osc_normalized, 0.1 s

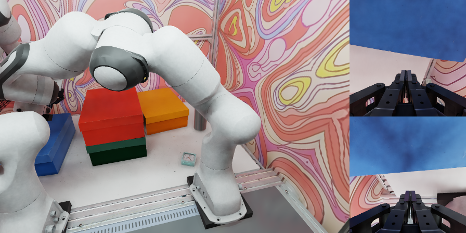R 213 387 157, -36 36 -86, -33 -91 -25, 1. L 600 387 157, 13 41 -90, -25 89 37, 1. Camera -460 -37 644, 83 -21 -52, -25 -97 0

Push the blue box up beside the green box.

[-0.001, 0.001, -0.019, 0.000, 0.000, 0.000, 0.99, -0.005, 0.002, -0.020, 0.000, 0.000, 0.000, 1.00]
